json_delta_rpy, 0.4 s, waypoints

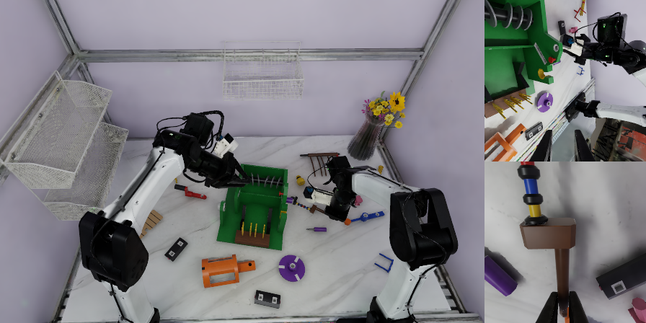R 345 -264 31, 8 -3 -100, 87 -49 9, 9. L 328 44 259, -2 -79 -62, -17 -61 78, 22. Camera -116 60 878, 64 -2 -77, -2 -100 0

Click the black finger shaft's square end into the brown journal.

{"right": {"position": {"x": -13.6, "y": -5.4, "z": -8.3}, "rotation": {"roll": -1.1, "pitch": 2.6, "yaw": -0.7}, "grip": 0.00}, "left": {"rotation": {"roll": 0.0, "pitch": -0.1, "yaw": 0.0}}}
